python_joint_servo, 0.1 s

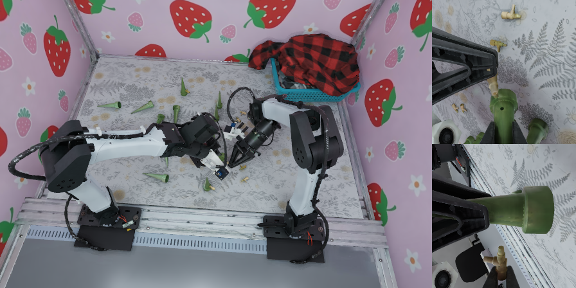R joints 22 109 69 -80 -51 -26, 178 -91 103, -58 61 -54, 23 -51 -83, 7. L joints -57 91 58 -22 2 84, 207 -37 102, 26 -50 -82, -53 64 -56, 15. Camera -186 -38 876, 49 1 -87, 6 -100 2
right.servo_j([0.385, 1.895, 1.205, -1.397, -0.898, -0.445])
right.gripper.move(0.007)
left.servo_j([-0.999, 1.584, 1.013, -0.391, 0.043, 1.461])
left.gripper.move(0.015)

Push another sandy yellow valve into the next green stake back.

right.servo_j([0.394, 1.925, 1.220, -1.372, -0.896, -0.441])
right.gripper.move(0.000)
left.gripper.move(0.000)
